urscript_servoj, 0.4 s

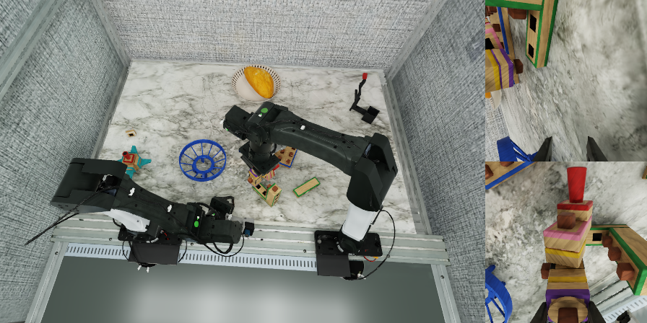R joints 57 104 91 -76 -1 103, 178 -12 144, -1 3 -100, -71 -70 -1, 30. L joints -94 78 22 -11 -46 28, 102 67 40, 70 -33 -64, -59 24 -77, 27. Camera -173 11 865, 46 3 -89, 6 -100 0
servoj([1.0022, 1.8109, 1.5944, -1.3255, -0.0232, 1.8022]) # right
rq_move(172) # right
servoj([-1.6485, 1.3625, 0.3914, -0.1889, -0.8102, 0.4954]) # left
rq_move(180) # left

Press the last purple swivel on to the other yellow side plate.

servoj([1.0039, 1.8050, 1.5867, -1.3516, -0.0178, 1.8039]) # right
rq_move(255) # right
servoj([-1.6492, 1.3570, 0.3902, -0.1869, -0.8132, 0.4929]) # left
